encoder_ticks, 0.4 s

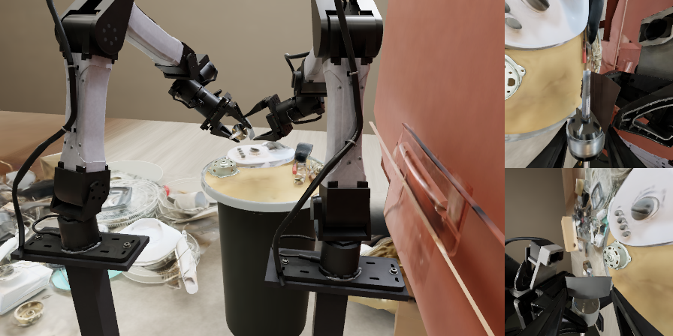R joints 9 106 69 -17 -54 38, 398 -24 138, 20 86 -47, -5 -47 -88, 59. L joints -16 106 77 -38 48 -30, 358 -2 135, 5 -78 -62, 4 -62 78, 42. Camera -515 -166 404, 91 14 -38, 15 -99 0
2153,3258,2834,1854,1431,2486,59,1865,3253,2920,1617,2593,1706,42

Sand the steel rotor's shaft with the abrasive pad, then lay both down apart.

2175,3242,2778,1866,1409,2496,18,1871,3251,2923,1628,2583,1707,0
